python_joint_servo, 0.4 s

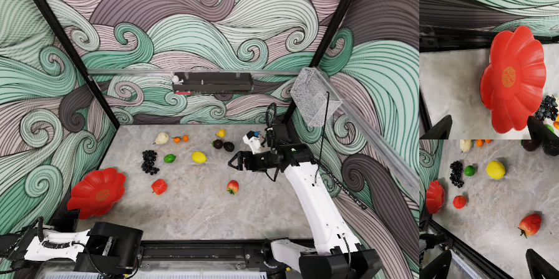R joints 7 75 78 -67 -34 7, 274 -178 258, 31 60 -74, 24 -80 -55, 88. L joints 88 48 31 -53 36 -6, 107 469 104, 60 26 -76, 80 -15 58, 86. Camera -57 -62 799, 65 0 -76, 0 -100 0
right.servo_j([0.114, 1.312, 1.369, -1.168, -0.598, 0.117])
right.gripper.move(0.088)
left.servo_j([1.533, 0.840, 0.549, -0.920, 0.630, -0.104])
left.gripper.move(0.086)

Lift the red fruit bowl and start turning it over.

right.servo_j([0.111, 1.295, 1.350, -1.162, -0.621, 0.113])
left.servo_j([1.641, 0.908, 0.515, -0.900, 0.686, -0.034])
left.gripper.move(0.087)
